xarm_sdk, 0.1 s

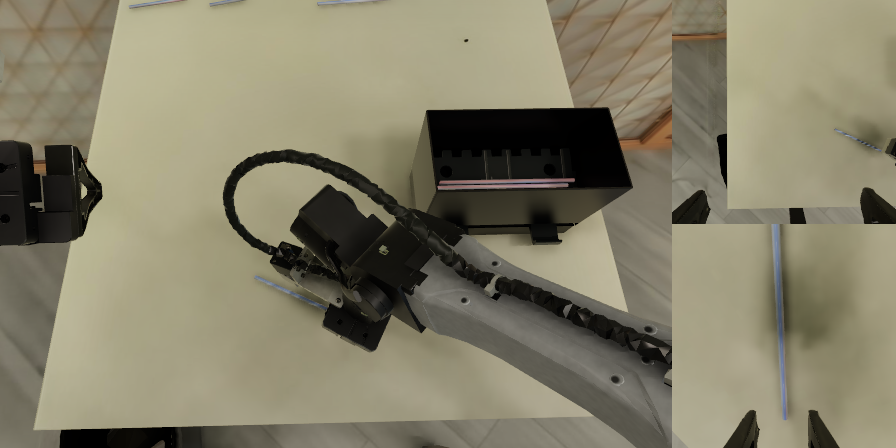R 227 3 57, 5 12 -99, 87 -49 -2, 32. L 279 271 312, 46 -3 -89, -2 -100 2, 93. Camera 101 44 654, 38 -4 -92, -5 -100 2
right.set_servo_cartesian([227.3, 3.5, 57.4, -179.0, -7.4, 60.8])
right.set_gripper_position(291)
left.set_servo_cartesian([279.5, 270.9, 312.0, 178.8, -27.2, -0.7])
left.set_gripper_position(850)

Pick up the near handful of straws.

right.set_servo_cartesian([230.2, 10.5, 40.8, -179.9, -8.9, 63.0])
right.set_gripper_position(280)
